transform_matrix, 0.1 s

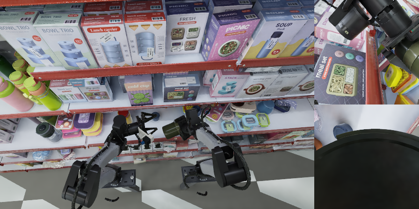R 259 -131 234, 39 37 -85, -79 -35 -51, 86. L 233 6 385, 28 -95 -12, -36 1 -93, 93. Camera -119 -1 1181, 50 -1 -87, -5 -100 -2
right matrix: 0.484 -0.785 0.386 0.259 -0.861 -0.349 0.370 -0.131 -0.156 -0.511 -0.845 0.234; gripper: 0.086
left matrix: -0.890 -0.361 0.277 0.233 -0.301 0.012 -0.954 0.006 0.341 -0.932 -0.119 0.385; gripper: 0.093

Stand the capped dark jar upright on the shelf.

right matrix: 0.477 -0.643 0.599 0.305 -0.844 -0.524 0.109 -0.142 0.244 -0.558 -0.793 0.218; gripper: 0.065
left matrix: -0.838 -0.478 0.262 0.226 -0.327 0.056 -0.943 0.009 0.437 -0.876 -0.203 0.354
